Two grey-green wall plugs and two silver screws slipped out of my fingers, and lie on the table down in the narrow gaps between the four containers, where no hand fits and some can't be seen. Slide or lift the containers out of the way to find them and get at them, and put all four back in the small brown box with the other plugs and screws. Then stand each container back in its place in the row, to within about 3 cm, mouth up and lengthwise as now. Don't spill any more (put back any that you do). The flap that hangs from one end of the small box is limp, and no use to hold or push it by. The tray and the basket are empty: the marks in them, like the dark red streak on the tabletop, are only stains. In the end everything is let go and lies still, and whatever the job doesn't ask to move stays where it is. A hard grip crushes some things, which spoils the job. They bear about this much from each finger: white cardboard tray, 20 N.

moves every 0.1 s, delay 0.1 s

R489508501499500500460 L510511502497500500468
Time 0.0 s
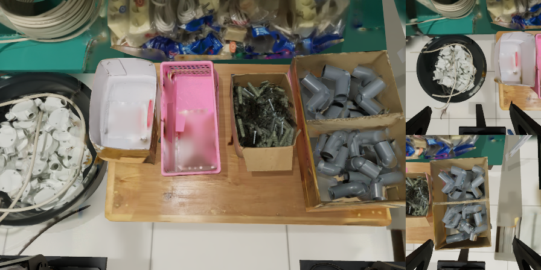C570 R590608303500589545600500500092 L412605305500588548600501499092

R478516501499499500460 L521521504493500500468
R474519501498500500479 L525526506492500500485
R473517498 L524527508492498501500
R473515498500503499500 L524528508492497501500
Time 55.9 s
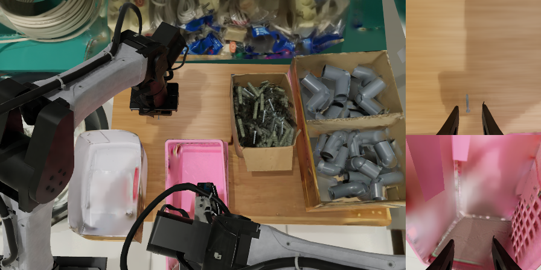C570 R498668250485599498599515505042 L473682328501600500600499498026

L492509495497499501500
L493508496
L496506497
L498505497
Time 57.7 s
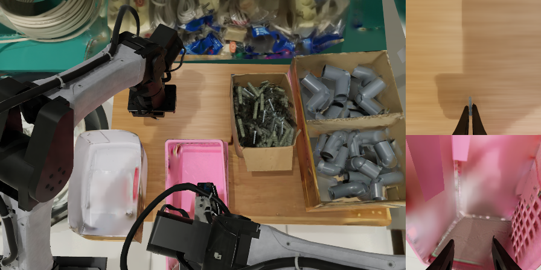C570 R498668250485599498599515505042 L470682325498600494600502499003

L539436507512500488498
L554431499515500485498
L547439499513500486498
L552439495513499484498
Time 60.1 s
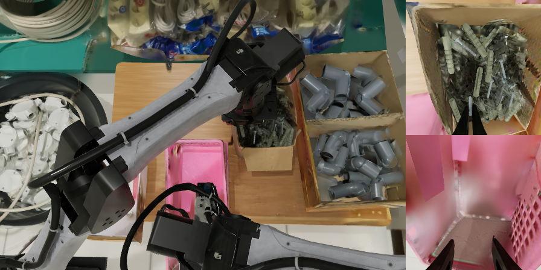C570 R498668250485599498599515505042 L525661317519597514598481497003

L509504495
L508501496
L507498496
L507496496
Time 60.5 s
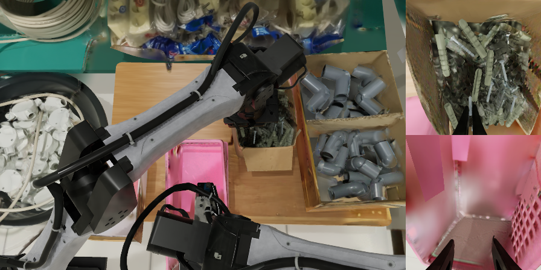C570 R498668250485599498599515505042 L526663317519597514598481497003

L507495496
L506494497
L506494497
L504495500
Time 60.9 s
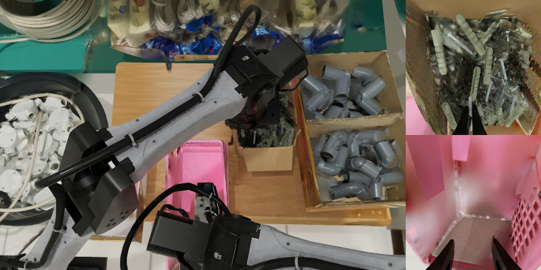C570 R498668250485599498599515505042 L526664316519597514598482497003

L503495501
L502495502
L502495502
L502495502
L502495502
L501496501
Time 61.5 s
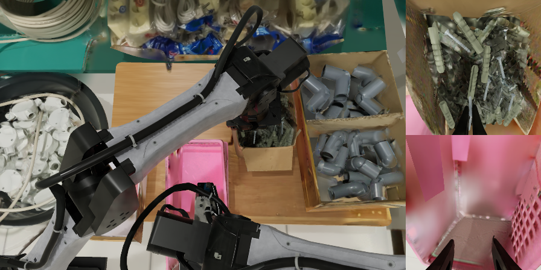C570 R498668250485599498599515505042 L527663316519597514598481497003

L501497501
L500498500
L500498500
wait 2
L499499500500500500524
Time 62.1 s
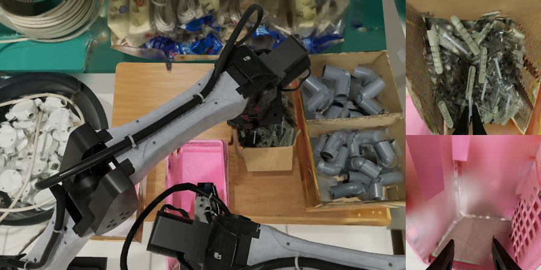C570 R498668250485599498599515505042 L527663316520597515598480497003

L499499500500500500524
L500499500500500500516
hold
hold
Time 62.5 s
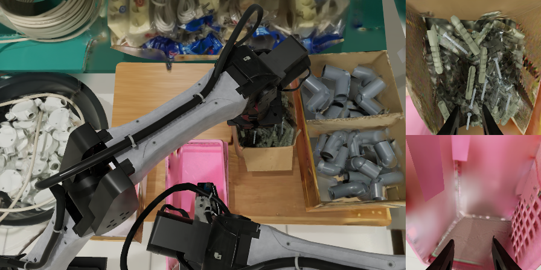C570 R498668250485599498599515505042 L527663316520597515598480497025

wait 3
L497485498
L494471497
L495464498
L484472497
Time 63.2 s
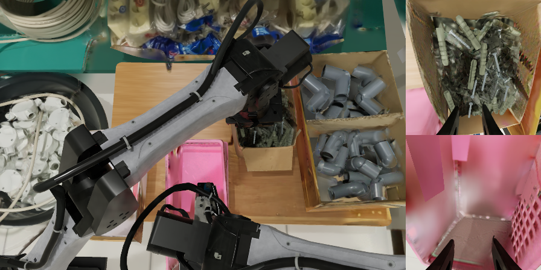C570 R498668250485599498599515505042 L526657315519597514598481497025

L471482494
L458488489
L466488494
L466491494502501500534
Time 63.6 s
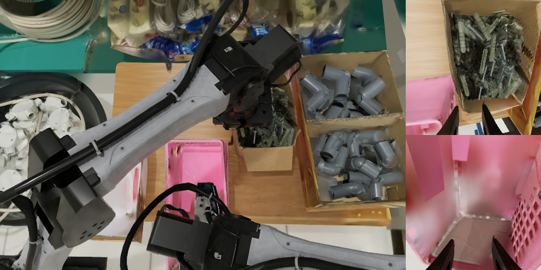C570 R498668250485599498599515505042 L517651313519597515598481498025

L463498491503502501534
L454502488503502503517
L462499493503502502500
L461498494504502502500
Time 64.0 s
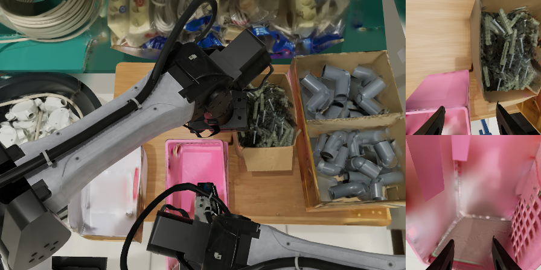C570 R498668250485599498599515505042 L507650310519597518598481497060

L459501492504502503500
L451503489504502504500
L462501493504502503500
R499501510504501499508 L462500493504502503500
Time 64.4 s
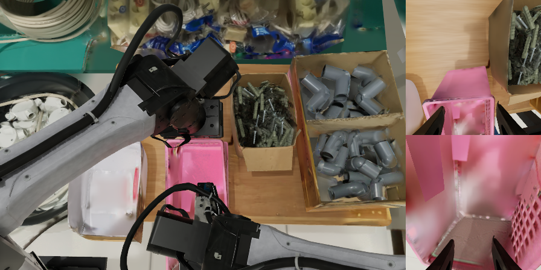C570 R498668250485599498599515505042 L496650307518596521598483496060

R499502521507503499508 L459503491504503503500
R498502530510504499505 L452505488504502504500
R498503528509503499500 L462503492504502503500
R495502533512503499500 L463503492504503503500
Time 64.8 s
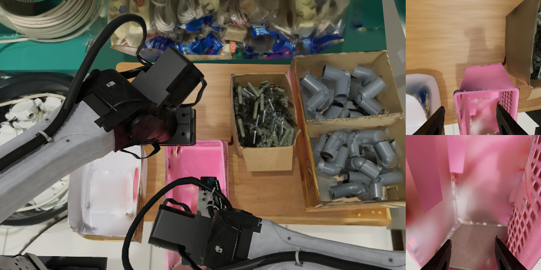C570 R499669254486599503599514503049 L484649305516595525599484495060

R492501540514504499500 L460506491504503503500
R492500548517505498500 L452507488504503504500
R493499540514504499500 L463505491504503503500
R494499542514504498500 L464505490502503503500
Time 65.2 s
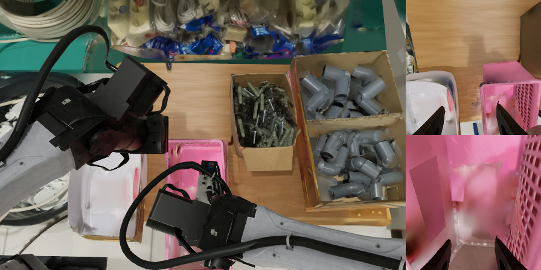C570 R498670266488598516599512498049 L471648302515594531599486494060

R493499545515504498500 L461507489501503503500
R492499551517505498500 L455509486500502503500
R495499540514503498500 L467507488499503502500
R495498541510501498500 L474508488498504501500
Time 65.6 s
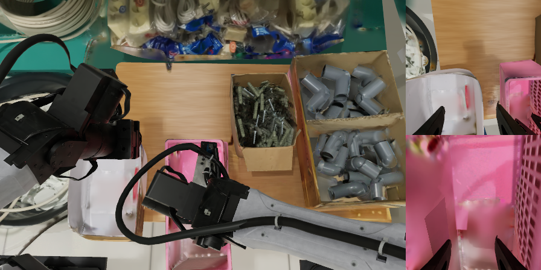C570 R497670276490596527599512495049 L460648301513593534599488495060

R494497545506500499500 L477511487496504501500
R493497551504499500500 L474512484496504500500
R494498539504498500500 L482510486496504500500
R493498535503497499500 L491524490496505500500
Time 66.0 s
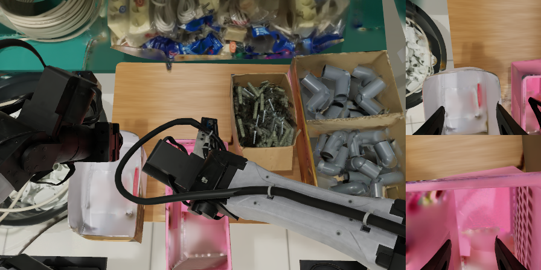C570 R497669291492594532599512492049 L451648299512593535599489495060

R491498535502496499500 L498540494496504499500
R493499530501497500500 L499540494496503499500
R496501526500497499500 L499543496494503500500
R495502522500497499500 L500546501495502500500
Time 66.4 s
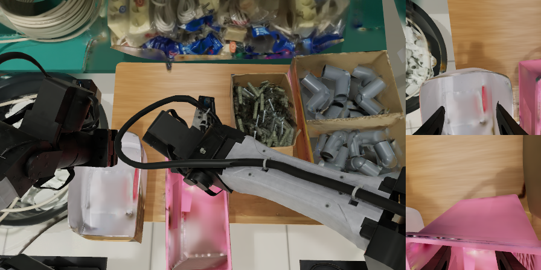C570 R495668299491594534599512493049 L451655300513592536599489493060

R493502520 L499545500494502500500
R494504528 L497537503493502501500
R494504537 L498527511495502500500
R495504533 L499520509496502499500
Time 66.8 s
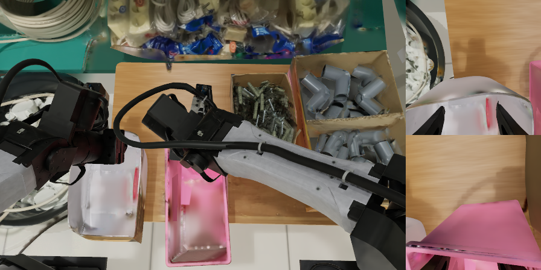C570 R494668306492594534599511493049 L451665304512593534599489493060

R496504534 L502512513497503499500
R493503536499497500500 L505506519498503498500
R493503534499497501500 L505504520499503498500
R495504536 L506504527500502498500
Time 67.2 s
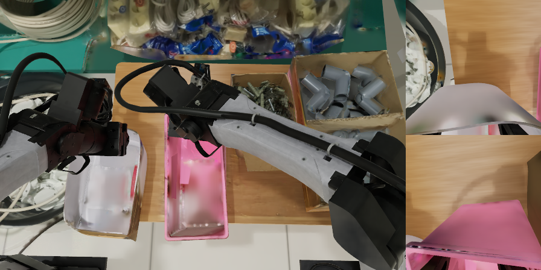C570 R493668318492594534599511493049 L450669309511594531599490493060

R494504537499497500500 L507504535500502498500
R493504535500497500500 L507504535500502497500
R494505536 L507504536499502497500
R494504537 L508503537499503498500
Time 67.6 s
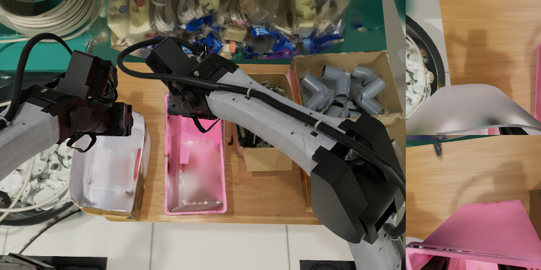C570 R493669330492594534599511493049 L452669321511594532599490494060

R494504536 L508503535499503498500
R496504534 L506504534498502498500
R496504532 L506505535497502498500
R495503529 L505505534498502498500
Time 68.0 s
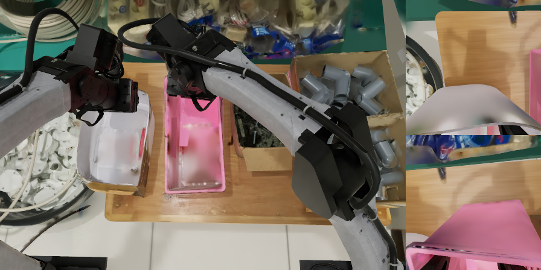C570 R492668341492594534599510493049 L455669335512594533599490493060

R495503525 L506505534498502498500
R496502521 L506503535497502498500
R496503516 L505504527498502498500
R497505510 L503503520498502498500
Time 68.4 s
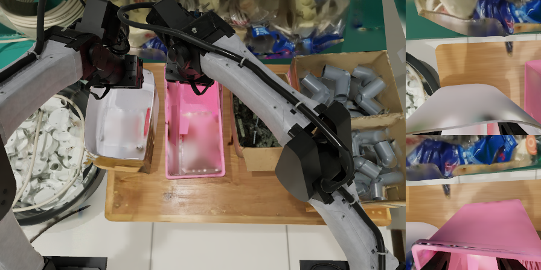C570 R491667347492594534599510494049 L456668346512594533599490493060

R498506506 L502502515497502498500
R499494496 L502503512498502498500
R499482488 L501505505498502498500
R498481488 L500508499497502498500
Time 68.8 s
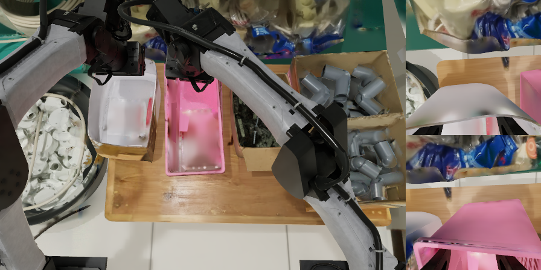C570 R491667347493594533599510494049 L457667352512593533599490493060

R504463486 L500493488497502498500
R506446482502499503500 L499477477497502498500
R515447480503499503500 L496464474499502498500
R520456482504499504500 L494452477502502497500
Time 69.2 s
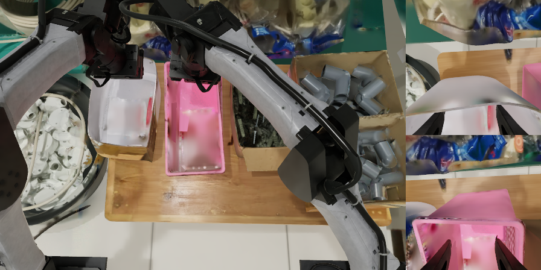C570 R495660343494595531600508494049 L456665348511595529599491493060

R526470482502499503500 L491453477502502497500
R519483488 L494472483500502498500
R522487491 L487479482500502497500
R526487490 L480480478500502497500
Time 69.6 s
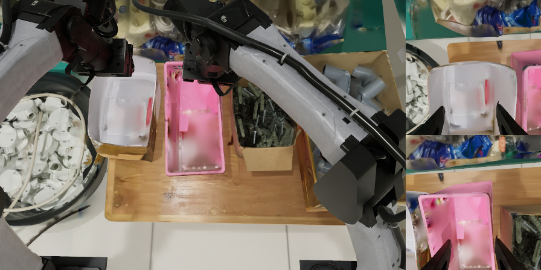C570 R502651337493594532599509494049 L454652342511595531599490493060

R531484486501498502500 L473477471501502497500
R522481491503498503500 L480484474500502498500
R522481491503498503500 L482488472499503498500
R524485488502498502500 L480493469497503498500
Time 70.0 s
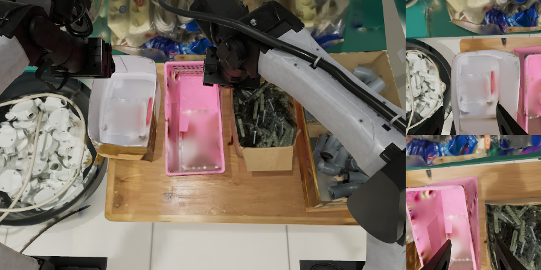C570 R512648333493594533599510493049 L446643336512593534599490493060

R528487486 L476492466497503498500
R523486491502498502500 L481490473498503498500
R519486492502497503500 L491496481498504498500
R516489492502497503500 L499503488498504498500
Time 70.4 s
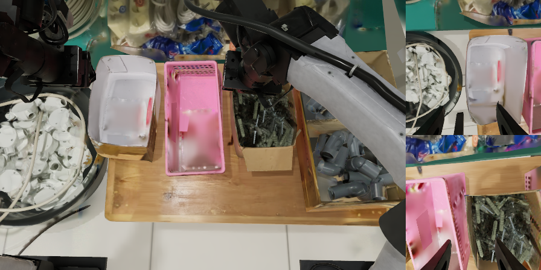C570 R520645329493594532599509493049 L438639329511594534599490494060

R515491493501498502500 L501507490497503497500
R512491494501498502500 L501507490497502497500
R510492495501498502500 L501507491497502497500
R509493495501498502500 L501507491497502498500
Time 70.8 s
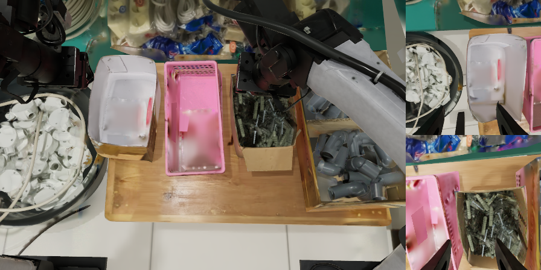C570 R525644327493594532599510493049 L438639329512594533599490493060

R508493495501498502500 L501504493498502498500
R507493496501498502500 L501502495
R507493496502498502500 L501500497
R506493496501498502500
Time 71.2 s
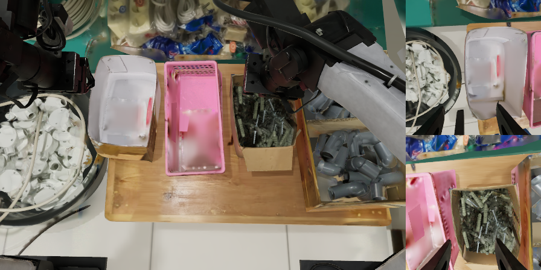C570 R528643326493594532599510493049 L439640327514594531599488491060

R503494497
R501494499
R500496499
R501496499
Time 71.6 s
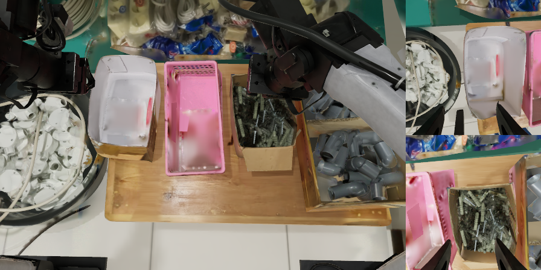C570 R529642325492594532599510494049 L439640326515594531599487491060

R500496499
R501496499
R500496499
R500497500
hold
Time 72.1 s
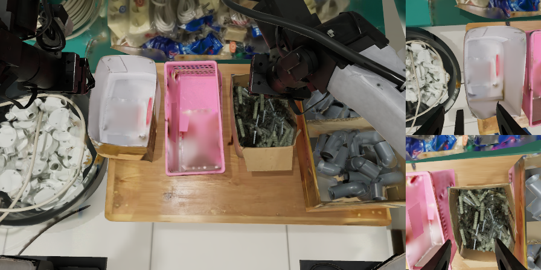C570 R529641325491594533599511495049 L439640326515594531599487491060

hold
hold
hold
hold
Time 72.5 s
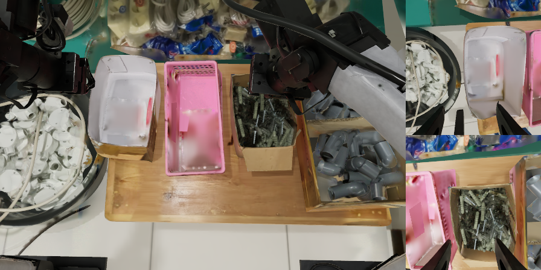C570 R529641325491594533599512495049 L439640326515594531599487491060

hold
hold
hold
hold
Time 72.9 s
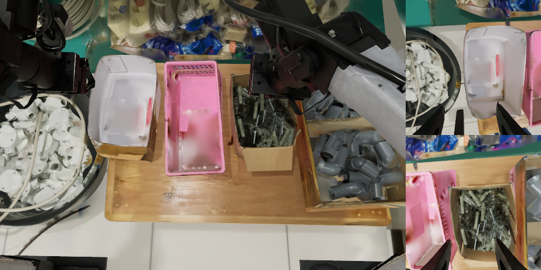C570 R529641325491594533599512495049 L439640326515594531599487491060

hold
hold
hold
hold
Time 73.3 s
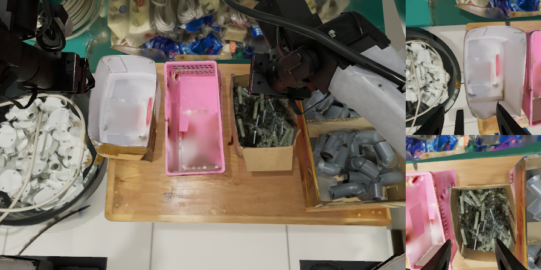C570 R529641325491594533599512495049 L439640326515594531599487491060

done
